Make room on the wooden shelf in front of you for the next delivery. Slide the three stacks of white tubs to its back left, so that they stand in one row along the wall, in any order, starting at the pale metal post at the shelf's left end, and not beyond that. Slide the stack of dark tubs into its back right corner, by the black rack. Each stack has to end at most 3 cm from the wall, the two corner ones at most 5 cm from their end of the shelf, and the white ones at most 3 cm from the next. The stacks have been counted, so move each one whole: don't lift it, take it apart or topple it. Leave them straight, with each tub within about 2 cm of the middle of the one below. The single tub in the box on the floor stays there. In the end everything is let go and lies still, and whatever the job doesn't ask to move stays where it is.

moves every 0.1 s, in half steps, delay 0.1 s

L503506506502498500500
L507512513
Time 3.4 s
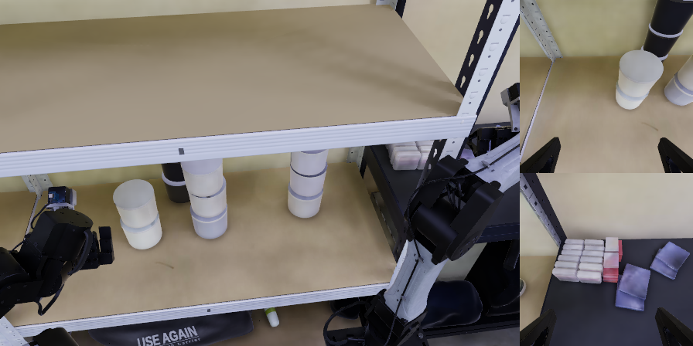C544 R619648425489553584599501513095 L412669376489556582599503511095

L520530530508494503500
L530542545516490503500
L536550555522486504500
L535542559530480500500
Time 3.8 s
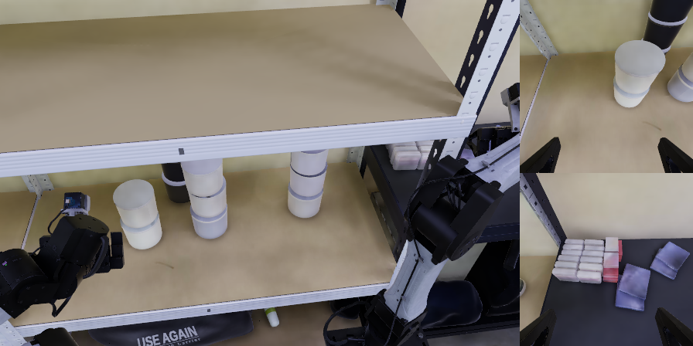C544 R619648425489553584599501513095 L416677379487556582599507510095

L531528559534478497500
L533526557541476493500
L532526555543476491500
L532526553543476491500
